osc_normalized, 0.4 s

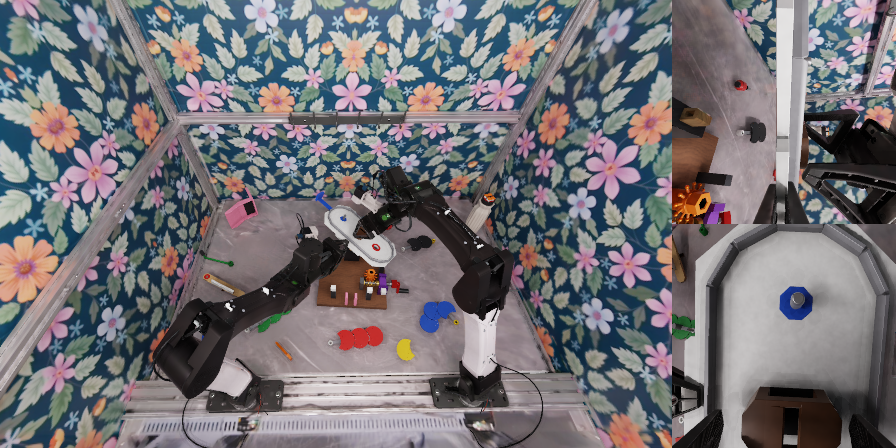R 412 -30 215, 16 57 -81, 74 -61 -28, 78. L 361 29 209, 74 -61 -27, 7 -33 94, 6. Camera -119 62 883, 64 -1 -77, -1 -100 0

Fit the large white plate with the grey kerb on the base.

[-0.002, 0.001, 0.001, 0.004, 0.000, 0.001, -0.66, 0.000, 0.000, 0.000, 0.000, 0.000, 0.000, 1.00]
